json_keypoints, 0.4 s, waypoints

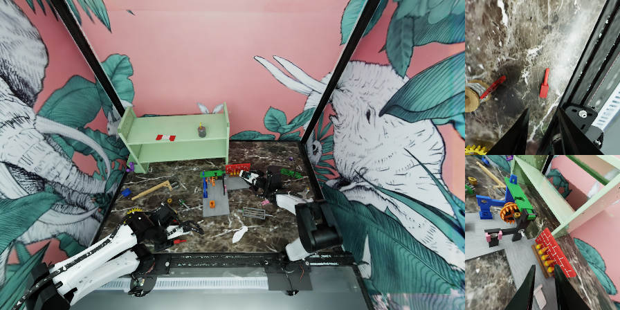R 378 -128 130, 60 71 -37, 77 -40 50, 25. L 85 210 53, 2 -14 -99, -95 -31 3, 40. Camera -106 -46 891, 63 -2 -77, -1 -100 2
{"right": {"points": [305.4, -213.4, 174.5, 360.2, -119.3, 119.2, 395.2, -137.4, 141.7]}, "left": {"points": [82.3, 227.0, 171.3, 56.0, 200.3, 53.4, 113.4, 219.2, 51.8]}}

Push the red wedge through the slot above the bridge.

{"right": {"points": [305.6, -213.5, 174.7, 360.3, -119.3, 119.3, 395.6, -137.5, 142.0]}, "left": {"points": [81.7, 220.8, 147.3, 58.5, 194.4, 28.8, 115.2, 213.5, 28.5]}}
